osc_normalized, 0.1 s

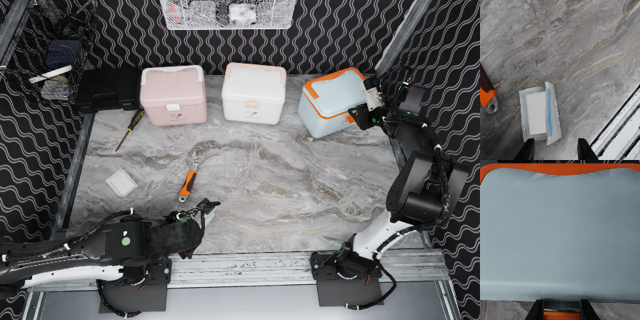R 462 -382 151, 72 31 -62, 39 -92 -1, 30. L 97 121 137, 44 -38 -81, -75 -65 -11, 38. Camera -99 17 897, 46 -2 -89, -3 -100 1

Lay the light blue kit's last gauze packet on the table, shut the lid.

[0.064, -0.026, 0.000, 0.000, 0.006, -0.019, 0.59, 0.000, 0.000, 0.000, 0.000, 0.000, 0.000, 0.19]
